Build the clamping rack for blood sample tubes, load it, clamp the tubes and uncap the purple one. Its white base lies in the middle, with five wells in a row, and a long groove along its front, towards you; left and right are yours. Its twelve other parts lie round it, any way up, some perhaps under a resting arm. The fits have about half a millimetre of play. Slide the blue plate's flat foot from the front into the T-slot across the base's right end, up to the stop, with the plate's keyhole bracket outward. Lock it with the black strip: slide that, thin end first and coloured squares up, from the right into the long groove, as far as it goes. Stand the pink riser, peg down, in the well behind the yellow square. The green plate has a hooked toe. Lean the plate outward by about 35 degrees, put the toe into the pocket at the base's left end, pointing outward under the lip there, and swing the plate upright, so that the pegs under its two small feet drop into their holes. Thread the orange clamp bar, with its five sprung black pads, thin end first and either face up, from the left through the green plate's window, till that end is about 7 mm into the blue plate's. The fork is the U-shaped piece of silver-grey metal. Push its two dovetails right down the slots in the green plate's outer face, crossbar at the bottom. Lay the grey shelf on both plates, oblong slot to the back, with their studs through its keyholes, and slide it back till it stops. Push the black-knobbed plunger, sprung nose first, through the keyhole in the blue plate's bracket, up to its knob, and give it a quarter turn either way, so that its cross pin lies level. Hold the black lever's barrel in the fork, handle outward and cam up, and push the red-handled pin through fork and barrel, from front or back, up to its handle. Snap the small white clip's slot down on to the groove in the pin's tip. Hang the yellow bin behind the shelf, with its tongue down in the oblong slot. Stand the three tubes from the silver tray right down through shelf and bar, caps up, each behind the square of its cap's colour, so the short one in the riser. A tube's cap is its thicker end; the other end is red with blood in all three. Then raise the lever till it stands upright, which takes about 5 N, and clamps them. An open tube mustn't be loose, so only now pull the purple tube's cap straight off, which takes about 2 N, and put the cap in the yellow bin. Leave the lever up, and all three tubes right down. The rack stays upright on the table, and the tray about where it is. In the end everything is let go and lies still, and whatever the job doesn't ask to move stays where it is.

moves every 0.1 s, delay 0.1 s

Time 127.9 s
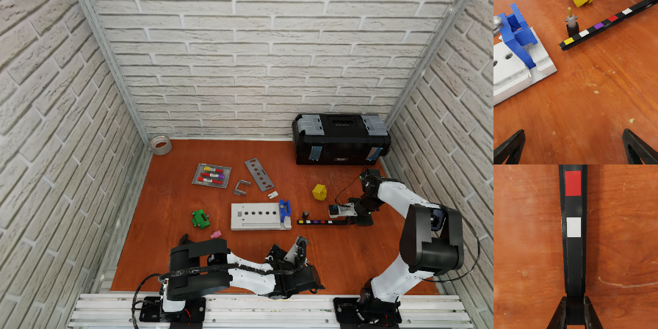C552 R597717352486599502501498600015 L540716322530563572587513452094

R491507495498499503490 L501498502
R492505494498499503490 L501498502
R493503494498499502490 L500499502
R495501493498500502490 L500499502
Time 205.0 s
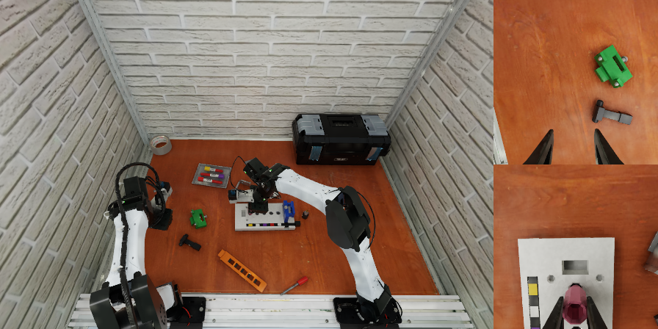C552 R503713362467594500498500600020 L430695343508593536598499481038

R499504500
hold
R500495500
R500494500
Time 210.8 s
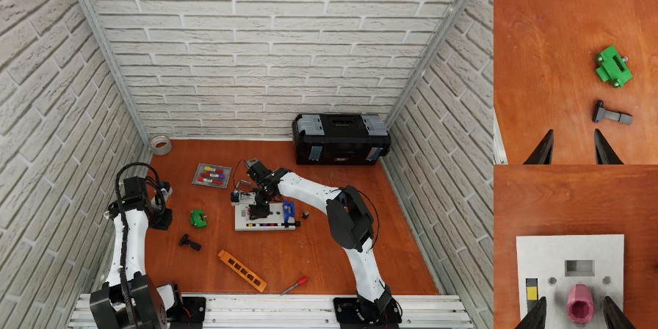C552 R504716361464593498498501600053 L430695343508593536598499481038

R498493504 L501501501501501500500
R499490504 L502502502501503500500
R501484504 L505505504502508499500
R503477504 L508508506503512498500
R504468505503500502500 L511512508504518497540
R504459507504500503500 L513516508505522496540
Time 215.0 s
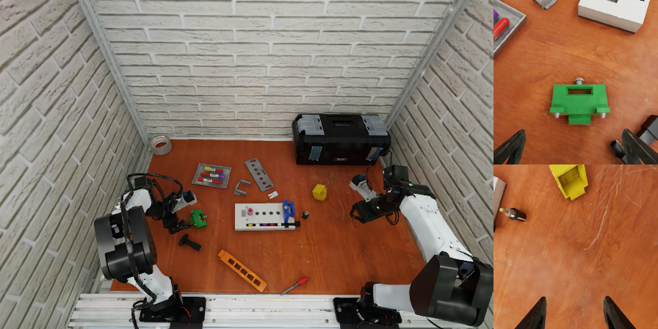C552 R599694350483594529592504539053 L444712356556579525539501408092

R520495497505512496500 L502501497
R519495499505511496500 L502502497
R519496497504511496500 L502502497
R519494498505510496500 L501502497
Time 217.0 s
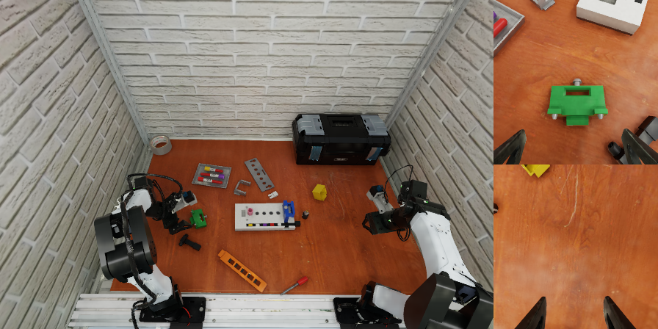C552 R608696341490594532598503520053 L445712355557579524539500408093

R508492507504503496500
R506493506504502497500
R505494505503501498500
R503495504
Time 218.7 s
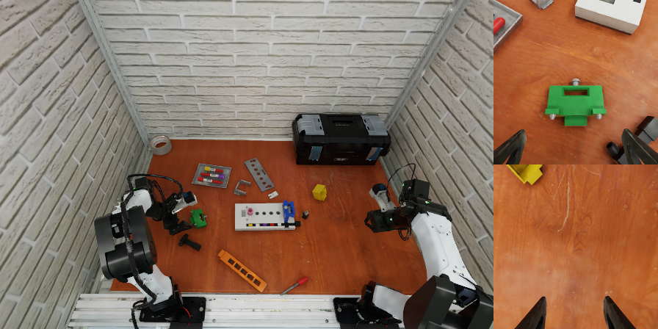C552 R610694343494593536598500517053 L445712355557579523539499408093

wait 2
L501503501
L504507502
L507515503500500501500
L508519506
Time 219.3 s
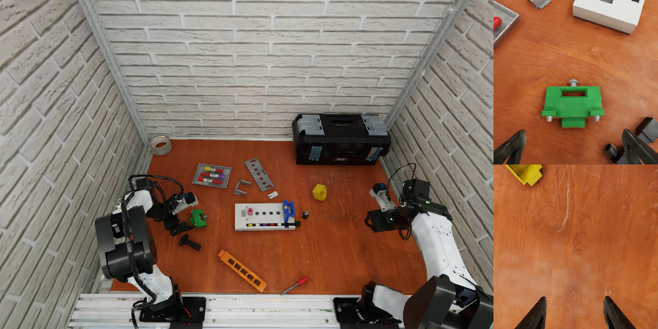C552 R610694343494593536598499517053 L446713354557579523538499408093

L505517507
L503517509
L501517509500499502500
L502517507
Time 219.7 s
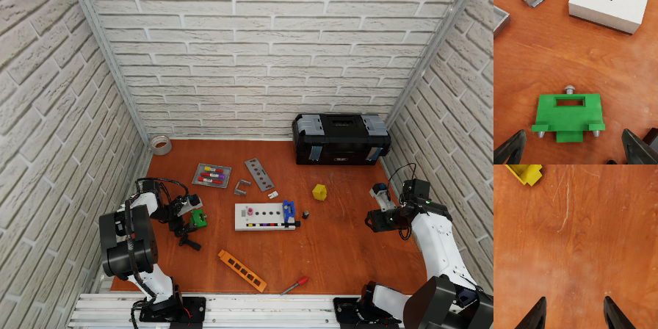C552 R610694343494593536598499517053 L449717355558579523537499407093

L501517506
L500515505500498503500
L499514506500498503500
L499515505500499503500
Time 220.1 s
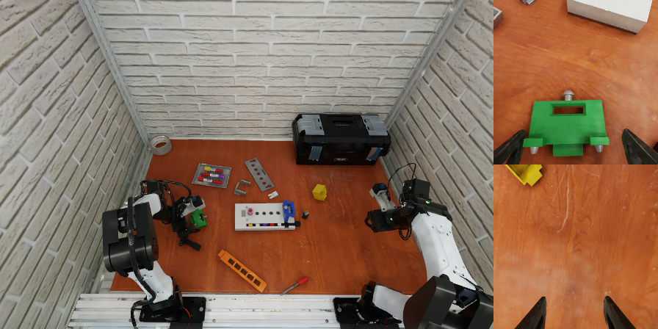C552 R610694343494593536598499517053 L451720355558578522537499407093

L498515506500499503500
L497514504499499503500
L496511504499499503500
L495509504499498503500
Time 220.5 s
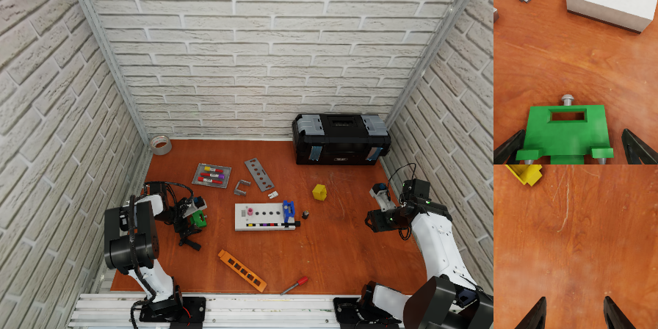C552 R610694343494593536598499517053 L452722356558578522537499407093

L495508503499498503500
L495508502499499503500
L495508502499499503500
L495508502499499503500
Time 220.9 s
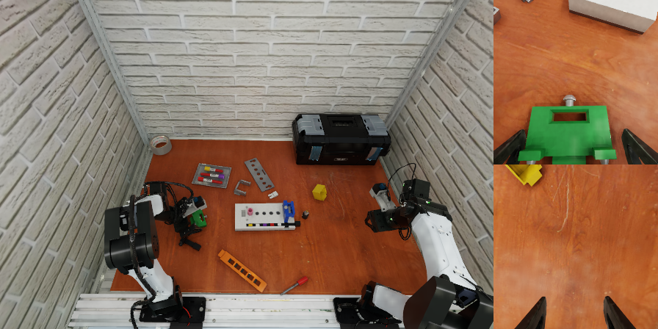C552 R610694343494593536598499517053 L452722356558578523538499407093

L495508502499499503500
L495508502499499503500
L495508501499499503500
L495508501499499503500
L496508501498499503500
L496507501498499503500
L496507501499499503500
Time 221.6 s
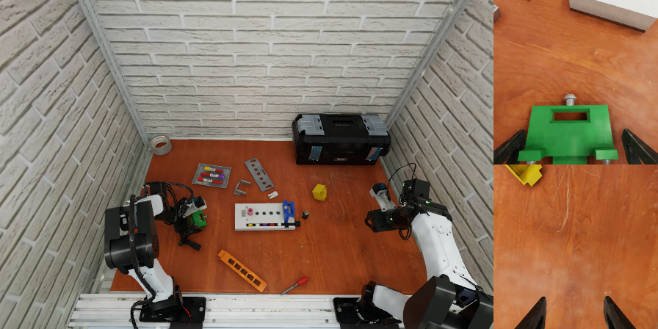C552 R610694343494593536598499517053 L452722356557579523538499407093

L496505502
L496505502
L497505501
L497505501
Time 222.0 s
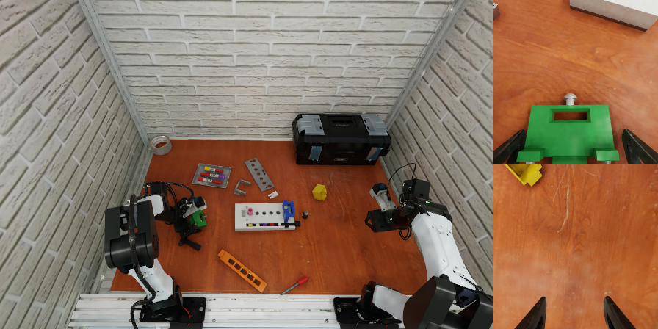C552 R610694343494593536598499517053 L452722356557579523538499408093

L497505501
L496505501
L496505501
L497504501
L497504501
L498504501
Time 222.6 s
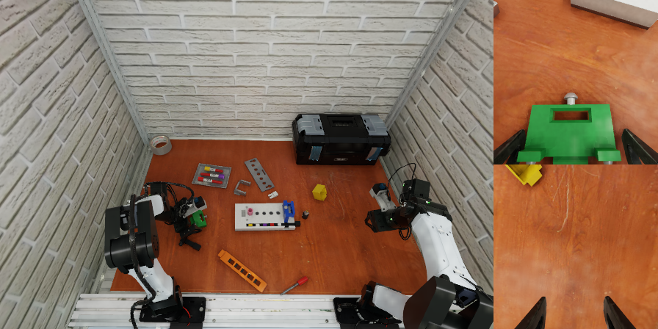C552 R610694343494593536598499517053 L452723356556580523538500408093

L498504501
L498504501
L498504501
L498504500
L498503500
L498502500
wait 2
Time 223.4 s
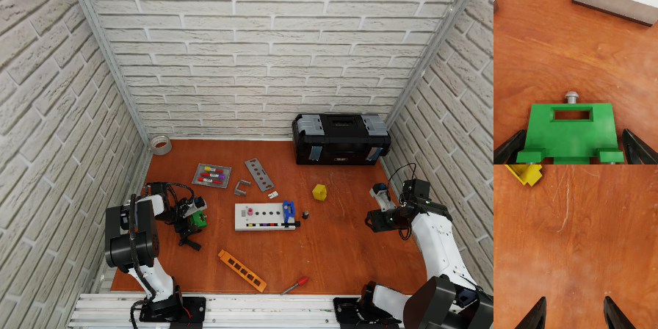C552 R610694343494593536598499517053 L451724356555580523539500408093

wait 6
L500500500500500500460
L500500500500500500460
L500500500500500500460
L500499500500500500460
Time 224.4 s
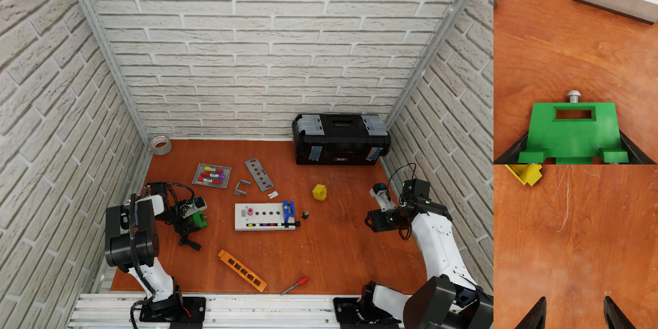C552 R610694343494593536598499517053 L451724356555580523539500408076

L500499500500500500460
R497498505501501502500 L500497500
R493496511502501503500 L500494500
R485491522504502508500 L500488500
R477489531505503512500 L500481501
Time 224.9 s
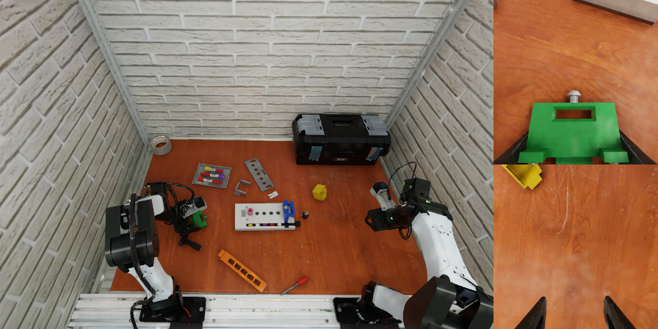C552 R610692344494593537599500517053 L451724356555580523539500408076

R479492528504503512500 L500480501
R475491529505503514540 L500475503
R472490531505503516540 L500472505503500500490
R467487536505503518522 L501470505504500500490
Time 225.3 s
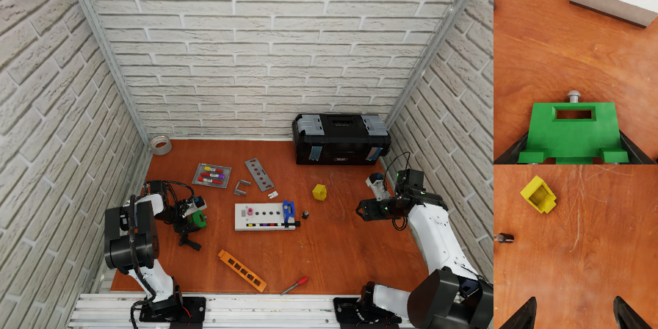C552 R604689352487590541599508515082 L451722355555581521539498408076

R474491529504503515500 L501474505504500500490
R473490527504503515500 L504475505505499501490
R469489527503502517500 L506474506506498502490
R463486532503501519500 L509472507508498503490
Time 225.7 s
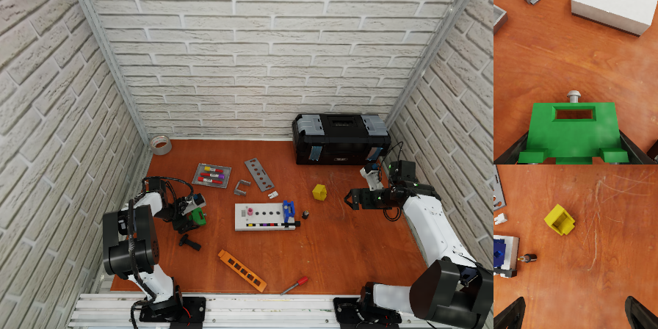C552 R596686360477586545597519513093 L451717356554581523539500408076

R470489526503501515500 L507476506507498502490
R469490524502501516500 L509478506509497502490
R466489524501501517500 L511480507510495503490
R460486528501500519500 L515477509513495505490
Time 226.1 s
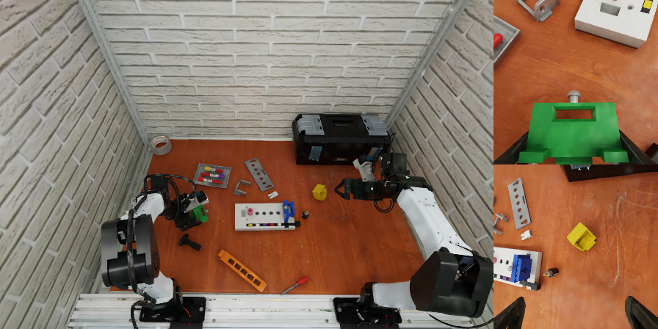C552 R588682367466581547594532513093 L454712357552581528540506409076

R468490523500500516500 L511477511513495504490
R466489520499499516500 L510477514514494504490
R464488520499499517500 L510477515515493505490
R456486522498498519500 L515475515517493506490
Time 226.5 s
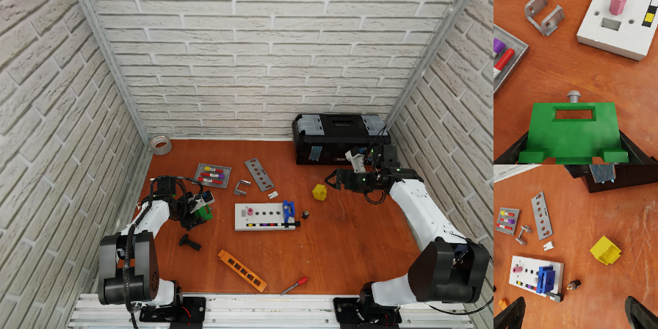C552 R578678373455576547589544513093 L459708358547581536542516411076

R465490517499498516500 L510476515516493504490
R464490516497498516500 L509474517517492504490
R462489515497498517500 L509474519518491504490
R454486517496496518500 L514471519519492505490
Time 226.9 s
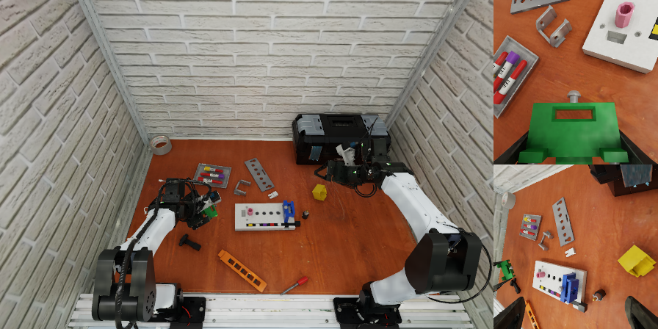C552 R568675378445570545582556513093 L463705359541579546544527415076

R463490513497497515500 L509472517517493504490
R463490511496496515500 L508470519518492504490
R461490510494496516500 L509469519519491504490
R453487511494495518500 L514467518521491505490
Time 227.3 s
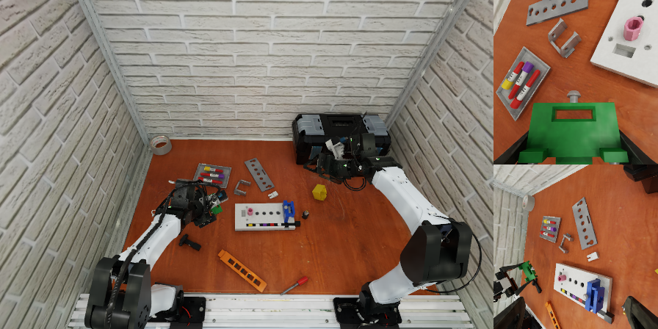C552 R557671381435564541573567513093 L467701361534576556545539420076

R463491508495495514500 L508469517519492503490
R463491505494495514500 L506467519520490503490
R461490505493494515500 L508465519521490503490
R453489505492493516500 L513462519523490503490
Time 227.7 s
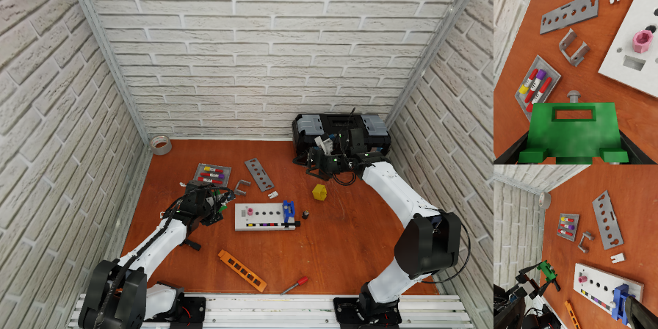C552 R546668383426557535564576511093 L472698363527571565545550426076

R448489501490491517500 L515459519524490503490
R449489499489491516500 L512456521525488503490
R452489498489491516500 L512456521525488502490
R452490496489491515500 L513456521526488502490
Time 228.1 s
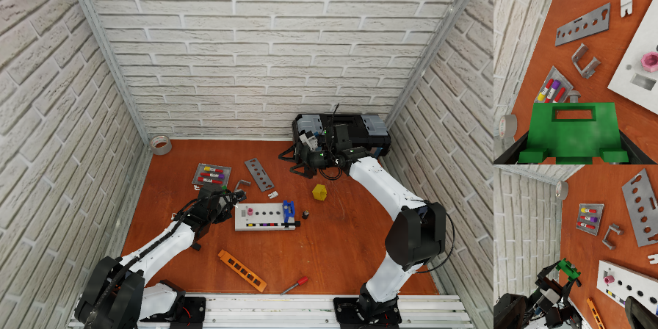C552 R532665383416549524552585508093 L478693365520562575542564436076

R451492495489491514500 L514455522527487503490
R456494495490492512500 L512456521525488502490
R459496496491492511500 L514451521527487502490
R462498497492493510500 L516444523530487503490
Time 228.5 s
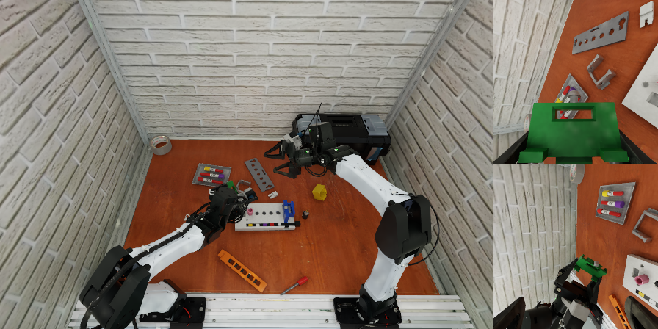C552 R518662381410541513542591503093 L484689368511551585540576449076

R473500499495495507500 L514447520526489500490
R480502500497496505500 L513445519526489499490
R486503501498498504500 L510444517526489499490
R488503503500498503500 L513446516525490499490
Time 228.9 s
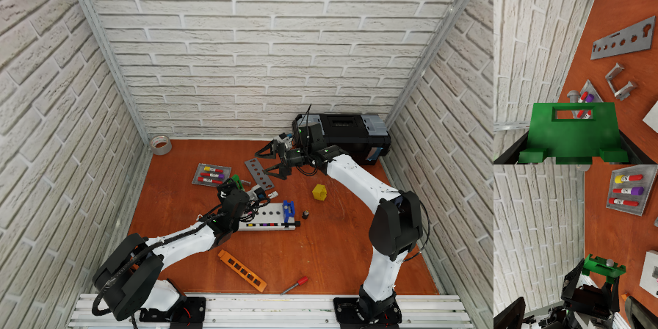C552 R511662380408537508537593499093 L489684371502537593535587465076

R489504502500498503500 L510453513521492498490
R491506502500498502500 L507454511519492496490
R493506502 L506455509518493496490
R494506502 L507458508517494495490
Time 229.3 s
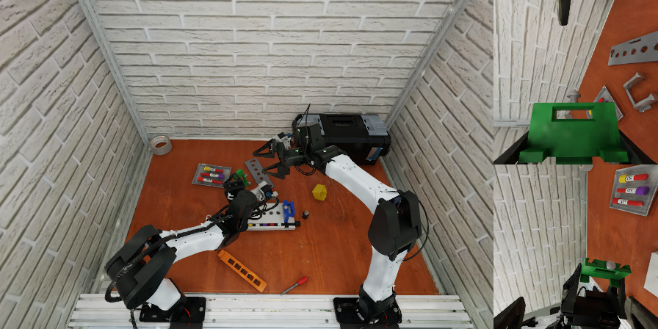C552 R510661380407536508536593498093 L493679374497525597531592477076

R494507502 L507461507516494495490
R494507502 L506463507515495495490
R494507502 L507462506514495495490
R494507502 L507462506514495495490
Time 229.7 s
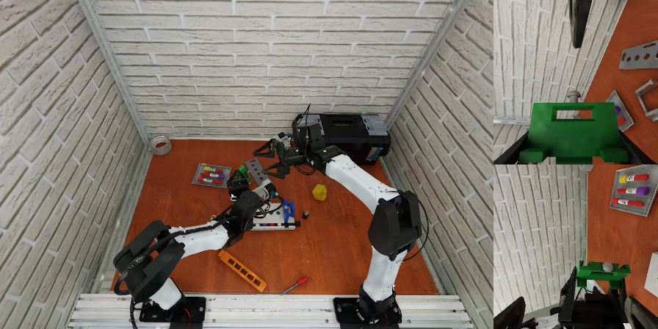C552 R510661380407536508536593498093 L495676375494517598529595485076

R494507502 L505464505513496494490
R495506501 L503468504511496494490
R496503500 L501471502509497494490
R498500499 L501473502508497493490
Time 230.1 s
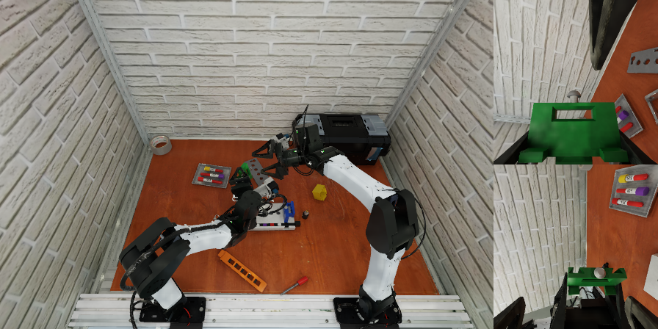C552 R509663381407536507536593498093 L496674376492512599528596490076

L501474502508498493490
L501475502508498493490
L502475502508498493490
L501476502507498493490
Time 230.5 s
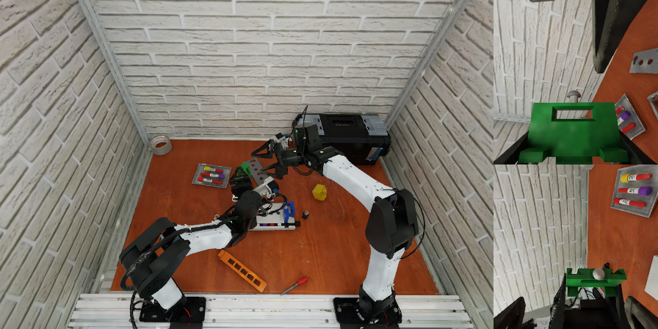C552 R508663381406535506535594499093 L496673376492511599528596492076

L501477501507498493490
L501477501507498493490
L501477501507498493490
L501477501507498493490
L501477501507498493490
L501478501506498493490
L501479501506498494490
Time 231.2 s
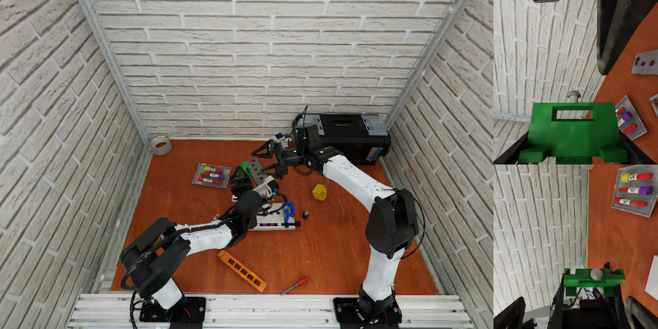C552 R508663381406535506535594499093 L496672377491510599529596493076

L501481501505499495490
L501482501505499495490
L501483501505499495490
L501483501505499495490
L501483501505499495490
L501483501505499495490
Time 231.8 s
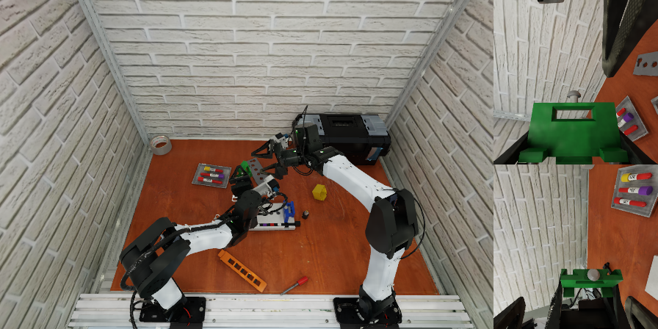C552 R508663381406535506535594499093 L496671377491509599529595494076

L501483501505499495490
L501485501504499495490
L501487501503499496490
L501488500503499497490
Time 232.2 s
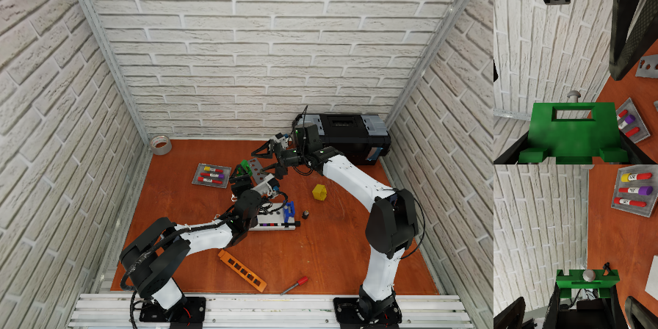C552 R508663381406535506535594499093 L496670377491508599531595495076

L501489500503499497490
L501490500503500497490
L500490500503500497490
L500490500503500497490
L500491500502500497490
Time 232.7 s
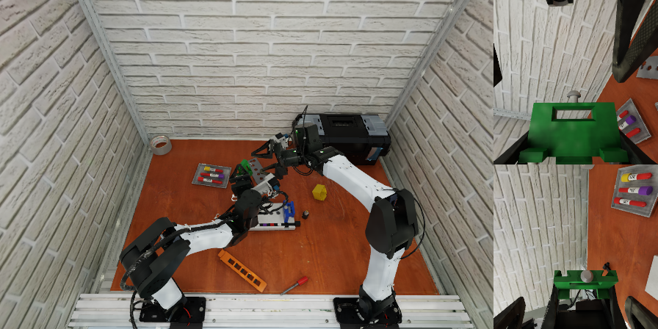C552 R508663381406535506535594499093 L496669377491507599531595496076

L500491500502500497490
L500491500502500497490
L500491500502500497490
L500491500502500497490
L500491500502500497490
L500491500502500497490
L500491500502500497490
L500493500502500498490
L500494500
L500495500
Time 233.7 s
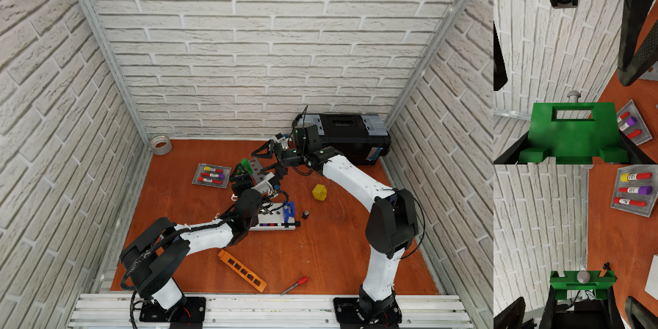C552 R508663381406535506535594499093 L496668377491507599532595496076

L500495500
L499495500
L499496499
L499496499
L499496499
L499496499
L499496499
L499496499
L500498500
L500499500
